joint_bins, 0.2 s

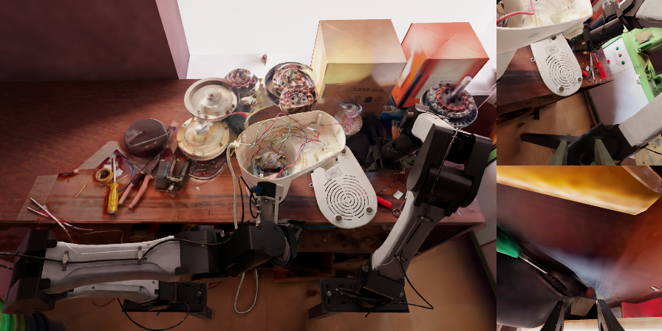R joints -22 121 82 -52 -19 65, 373 -339 33, 10 31 -94, -99 -3 -12, 31. L joints -81 60 42 -15 -22 -64, 114 -69 232, 49 -70 -51, -30 -69 66, 27. Camera -93 20 858, 50 2 -87, 0 -100 -2

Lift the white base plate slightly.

129 129 126 131 128 129 84 128 128 128 128 128 128 72
